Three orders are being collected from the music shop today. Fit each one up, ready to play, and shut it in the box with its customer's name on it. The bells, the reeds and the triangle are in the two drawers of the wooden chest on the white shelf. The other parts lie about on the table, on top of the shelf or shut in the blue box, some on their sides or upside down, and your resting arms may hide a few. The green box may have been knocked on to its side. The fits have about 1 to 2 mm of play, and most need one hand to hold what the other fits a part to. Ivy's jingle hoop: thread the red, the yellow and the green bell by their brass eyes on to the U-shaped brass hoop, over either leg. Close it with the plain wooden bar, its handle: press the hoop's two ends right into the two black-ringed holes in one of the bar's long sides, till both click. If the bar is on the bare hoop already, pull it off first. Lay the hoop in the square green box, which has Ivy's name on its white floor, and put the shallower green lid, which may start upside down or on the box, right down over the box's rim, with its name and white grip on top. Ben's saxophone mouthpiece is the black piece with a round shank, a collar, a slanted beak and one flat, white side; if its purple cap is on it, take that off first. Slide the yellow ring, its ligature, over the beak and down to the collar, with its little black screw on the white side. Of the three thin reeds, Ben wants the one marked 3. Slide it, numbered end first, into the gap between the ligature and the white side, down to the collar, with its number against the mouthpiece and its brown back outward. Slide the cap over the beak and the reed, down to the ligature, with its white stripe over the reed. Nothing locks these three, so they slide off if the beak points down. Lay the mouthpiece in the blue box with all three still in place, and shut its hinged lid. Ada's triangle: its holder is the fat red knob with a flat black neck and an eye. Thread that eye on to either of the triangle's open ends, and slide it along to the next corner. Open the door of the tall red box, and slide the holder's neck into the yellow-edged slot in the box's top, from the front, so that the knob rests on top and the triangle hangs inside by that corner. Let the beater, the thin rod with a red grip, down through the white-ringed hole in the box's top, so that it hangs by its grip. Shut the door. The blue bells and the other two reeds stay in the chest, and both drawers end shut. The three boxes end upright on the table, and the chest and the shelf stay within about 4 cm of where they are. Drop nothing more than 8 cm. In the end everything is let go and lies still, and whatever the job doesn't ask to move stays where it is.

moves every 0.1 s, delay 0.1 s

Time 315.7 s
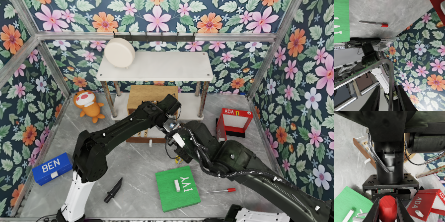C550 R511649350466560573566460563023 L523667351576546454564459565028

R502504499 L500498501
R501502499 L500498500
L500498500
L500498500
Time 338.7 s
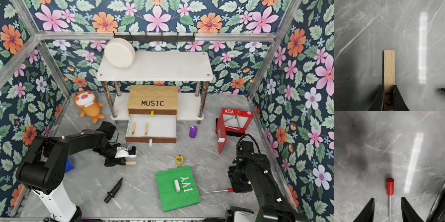C550 R571712325509600499510498401039 L445719357540592498502497400014

R499499497 L500500503
R500499500 L500500503
R500499501 L500500503
R500499502 L499500503
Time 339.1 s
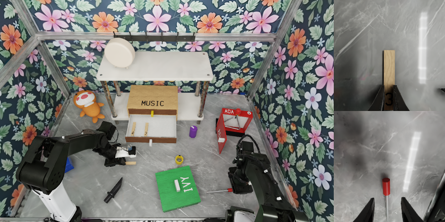C550 R571712324508600497509496400039 L446719357540592498502497400014

R500499502 L500500503
R500499502 L500500503
R500499502 L500500502
R500499502 L500500503
R500499502 L500500502
R500499502 L499500503
R500499502 L499500503
L499500502
L500500502
L500500502
L500500502
L499499502
L499498502
L499498502
L500498502
L499498502
L499498502
L499498502
L500498502
L499498502
L499498502
L499498502502500500515
L500498502502500500515
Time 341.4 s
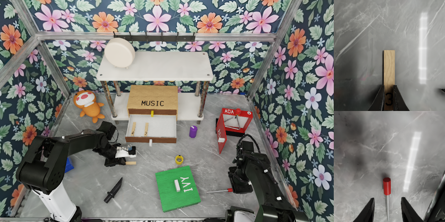C550 R571712324508600497509496400039 L446719357540592498502497400016

L499498502502500501510
L499498502
L498498501
L498498502
L498498502
L498498502
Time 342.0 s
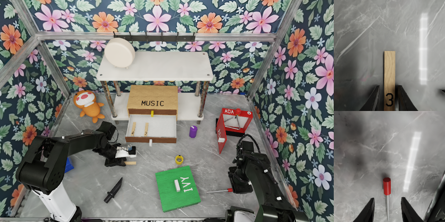C550 R571712324508600497509496400039 L446719357540591499502498400028

L498498501
L499498500
L500498500
L501498499
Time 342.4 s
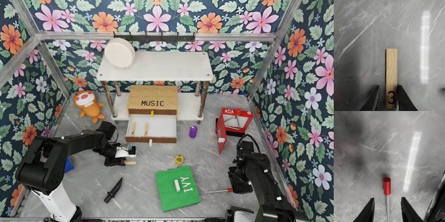C550 R571712324508600497509496400039 L445719357539592500502500400028

L501498499
L502498499
L502498499
L502498499
L502498499
L502498500
L502499500
hold
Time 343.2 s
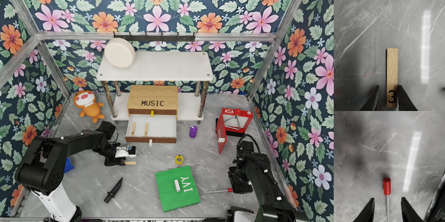C550 R571712325508600497509496400039 L445718358539592501502500400028

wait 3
R499505504502499500500
R497510509504499499500
R498516508504499499500
R499521503
R501518498
R501517497
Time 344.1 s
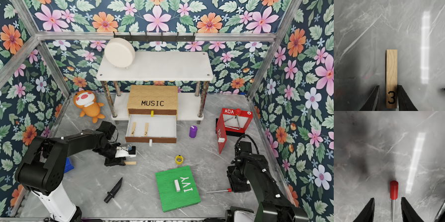C550 R571715327508600501509500400039 L445718358539592501502500400028

R501516497
R500517495
R500514494
R499512493498500500500
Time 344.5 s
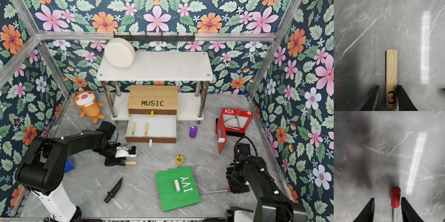C550 R571718328508600502509501400039 L445718357539592501502500400028

R499512490496500501500
R499513488495500501500
R499512487495500501500
R499510489496500500500
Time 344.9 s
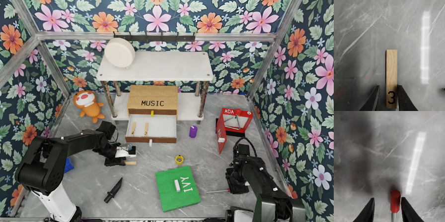C550 R571720327508600500509499400039 L445718357539592501502500400028

R499508490
R499507491
R499507491
R499506491
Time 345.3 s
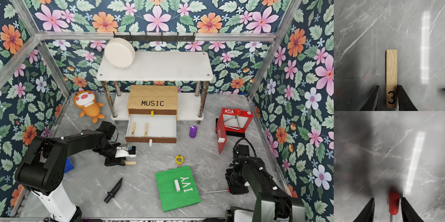C550 R571721327508600500509499400039 L445718357539592501502500400028

R500506491
R500505492
R500503495
R500502497
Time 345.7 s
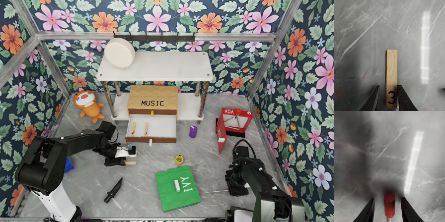C550 R570722325508600498509497400039 L445718358539592501502500400028

hold
hold
hold
hold
R501500500500500500461
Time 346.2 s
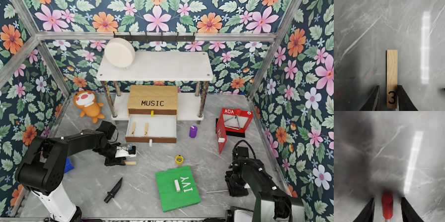C550 R570722325508600497509497400039 L445718358539592501502500400028

R501500500500500500461
R500500499500500500483
R500500500500499500488
R500500500500499500488
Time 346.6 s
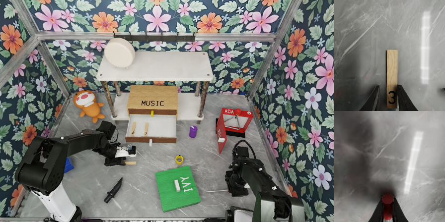C550 R571722325508600498509497400013 L445718358539592501502500400028

R500500500500499500487
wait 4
R499492493497499500490 L495492496498500500500
R499483485494499501490 L491485493496499500500
R502468494498496498490 L491471505501490497500
R507454509504493495490 L492460517507482494500
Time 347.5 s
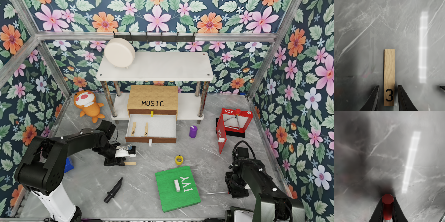C550 R570721322508600494510494401013 L445717357539592498503497400028

R515446537516484488490 L503457528515469488500
R521445555524477482490 L513462534518459484500
R522446562528472479490 L516472528518455482500
R522445567531470478490 L516477527517453482500
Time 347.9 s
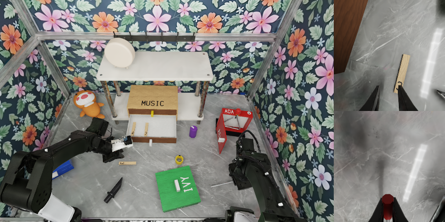C550 R575707332518598511525507403013 L446706361545587521531507405028

R521440571533469477490 L512475529518451482500
R520435574535469477490 L509471532521449482500
R519429575538469476490 L506469532522448482500
R518424576540469476490 L503469530523447481500
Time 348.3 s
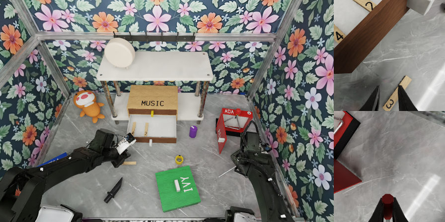C550 R581696348528586542555522419013 L453705361541578547567510426028

R514419575541467476490 L501469528523447481500
R512417573542466475490 L499469524523448481500
R510416570542466475490 L501472522522451482500
R509415567542466474490 L500478518520453484500
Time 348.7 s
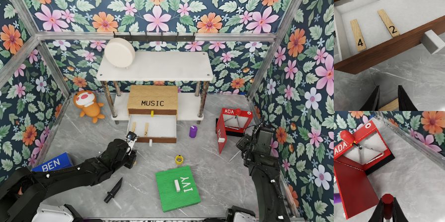C550 R588681366527564572579529445013 L460702363525566571591508459028

R507416563542466473490 L502480516518461487500
R505413559543466472490 L506475516517468488500
R504410556543466472490 L505475516515477490500
R504406554543466472490 L503479513512483492500
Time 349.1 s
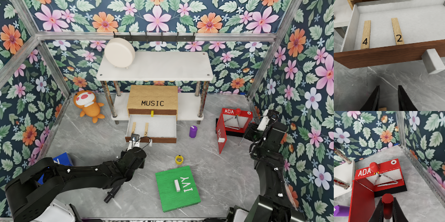C550 R594672383514539591594524475013 L466701365508558581599504488028

R507406551542468472490 L498485509509489496500
R507410547540470472490 L497488507507493498500
R507430537534477477490 L496489507507495499500
R506449528528483481490 L496489507506495499500
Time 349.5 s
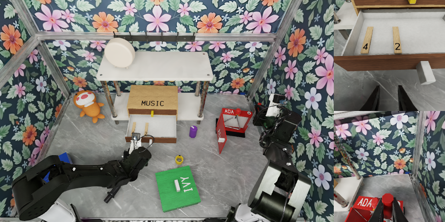C550 R601658400494512599599510504013 L467700366505555583600500494028

R500471516518489488490 L496489507506495499500
R498484509512494493490 L496489507506495499500
R497480503510496494490 L496489507506495499500
R496476501510496494490 L496489507506495499500
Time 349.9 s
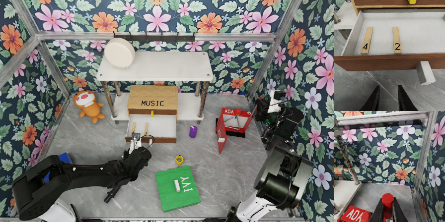C550 R603658407487504599599504513013 L467700366504555584600500495028

R496476501509497495490 L497490506506496499500
R496476501509497495490 L498491505505497499500
R497476501509497495490 L499494503503498499500
R497477501509497495490 L499498501
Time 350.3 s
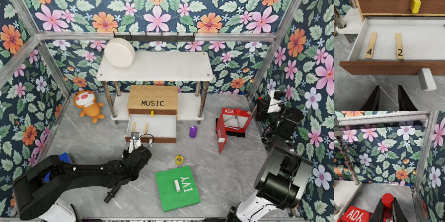C550 R602658407486503599599504514013 L467698367502551586600500498028

R497477501509497495490
R498480501507498496490
R499486501505499497490
R500492501
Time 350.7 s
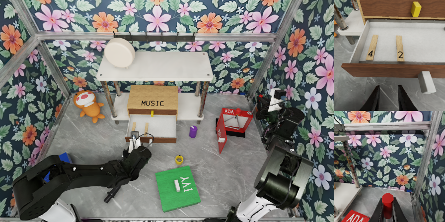C550 R602653407484497599599498516013 L467697368501550587600499499028

R501498500
hold
hold
R501502501
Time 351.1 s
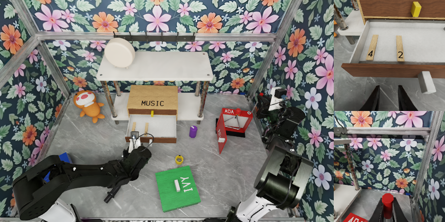C550 R601651407483495599599496516013 L467697368501550587600499499028

R501502501
R501502500
R501503500
R501503500
R501503500
R500503500
R500502500
hold
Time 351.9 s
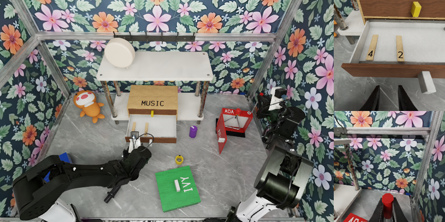C550 R602651407484495599599497516013 L467697368501550587600499499028

hold
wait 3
R500502504
R501503506
R501504509500501499490
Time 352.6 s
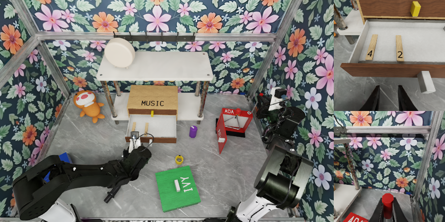C550 R602652407484496599599498516013 L467697368502550587600499499028

R500500507
R500499507
R498499507
R497501509
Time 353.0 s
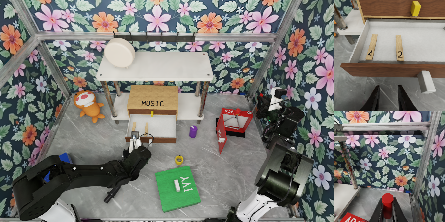C550 R603654409485498599599499515013 L467697368502550587600499499028

R497501507501499498490
R497497505502500498490
R498494503503500497490
R497493502503500497490
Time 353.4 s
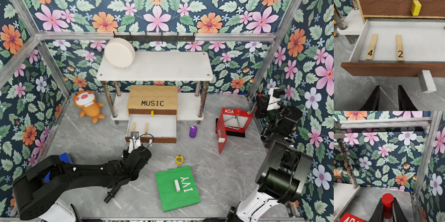C550 R603656410485499599599500515013 L467697367501550587600499499028

R497493502503500497490
R497493502503500497490
R498493502503500497490
R499494501502500498490
R500496501
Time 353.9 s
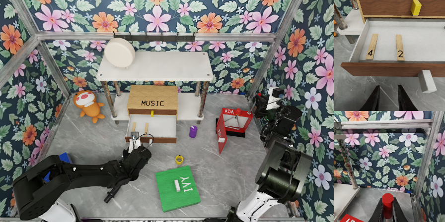C550 R602655411484498599599498516013 L467697367501550586600499499028

hold
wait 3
R499501501
R498501502501500500490
R498502501
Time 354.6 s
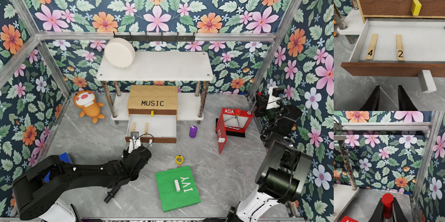C550 R602654411484497599599497515013 L467697367501550586600499499028

R499504501
R500508500
R501511500
R500513499
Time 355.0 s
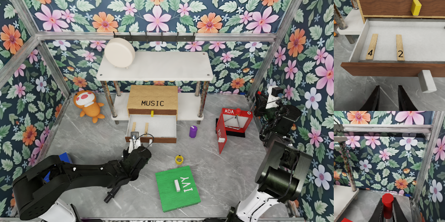C550 R601654412484495599599496515013 L467697367501550586600499499028

R500514499
R500517498
R499520498497500502490
R499520497496500502490
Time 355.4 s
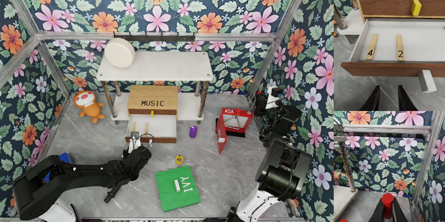C550 R602654412484494599599495515013 L467697367501550586600499499028

R499518497496500502490
R499515497497500502490
R499514497497500502490
R499515497497500502490
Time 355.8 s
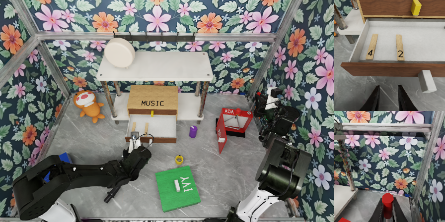C550 R602655412484494599599495515013 L467697367501550586600499499028

R499515497496500502490
R499513498497500502490
R500510499497500502490
R500510499497500502490
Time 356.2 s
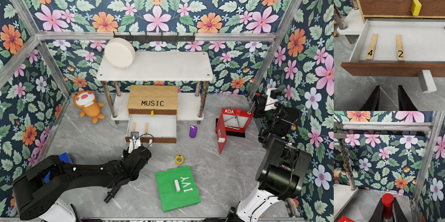C550 R601656412484494599599495515013 L467697367501550586600499499028

R500510500497500502490
R500510500496500502490
R500509500496500502490
R500509500496500502490
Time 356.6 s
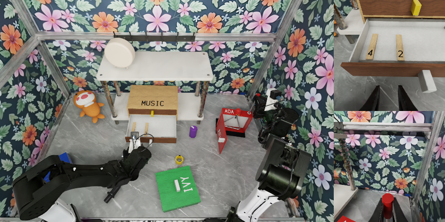C550 R601656411484494599599495515013 L467697367501550586600499499028

R500500500500500500490
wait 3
R500498500
R500496499
R499496498
R497495496
R498495496
R498495497
R498491498
R498485498504499498490
R497483498504499498490
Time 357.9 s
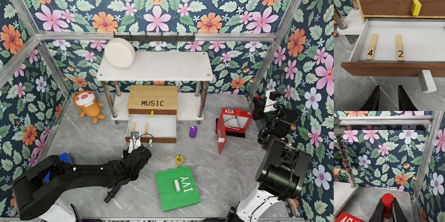C550 R602659411486497599599497514013 L467697367501550586600499499028

R497483498505499498490
R497483498505499498490
R497483498505499498490
R497483498504499498490
R497484498504499498490
R498486499504499498490
R499490500503499498490
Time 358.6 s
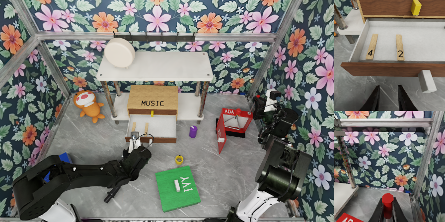C550 R601657410485496599599496514013 L467697367501550586600499499028

R499494501
R501496501
R501496501
R502496501
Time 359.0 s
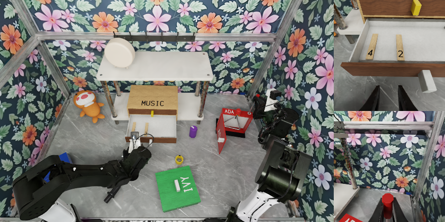C550 R601656410484495599599496516013 L467697367501550586600499499028

R502497501
R502497501
R502498501
hold
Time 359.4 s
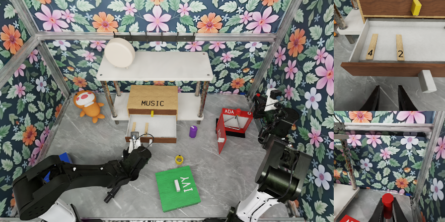C550 R601655410484494599599495516013 L467697367501550586600499499028

hold
R501502500
R501502500
R500502500
R501502500
R502502498
R503502496
R501502496
R500502497
R500502497
R500502497
R500502497
R500502497
R500502497
R500502497
R500503497
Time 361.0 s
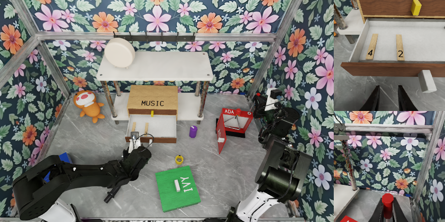C550 R601655410484494598599494516013 L467697367501550586600499499028

R500503498
R500503499
hold
hold
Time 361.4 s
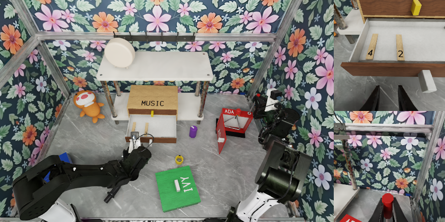C550 R601655410484494598599494516013 L467697367501550586600499499028

hold
R501502500
R501502499
R501504499
R500505500501500500490
R500506500
R500508501
R500511502
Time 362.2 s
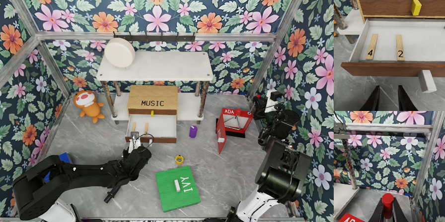C550 R601656409484493598599494516013 L467697367501550586600499499028

R501514503498500501490
R501514503
R502514504497500502490
R502514504497500502490
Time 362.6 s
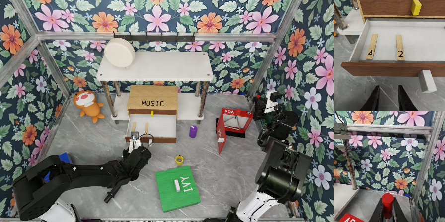C550 R600656408484492598599493516013 L467697367501550586600499499028

R502514504497500502490
R502514504497500502490
R502514504497500502490
R501512504
R501511503498500502490
R501509502497500502490
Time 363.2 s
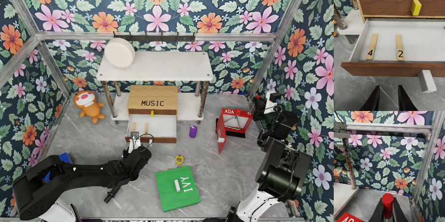C550 R601657409484492598598492516013 L467697367501550586600499499028

R500508501497500502490
R499505501
R499503500
R499503500
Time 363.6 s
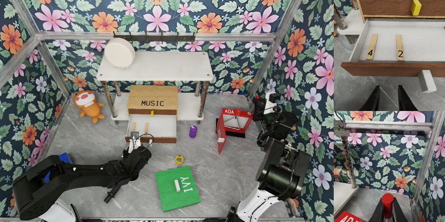C550 R601658409484493598599493516013 L467697367501550586600499499028

R499502500
hold
hold
hold
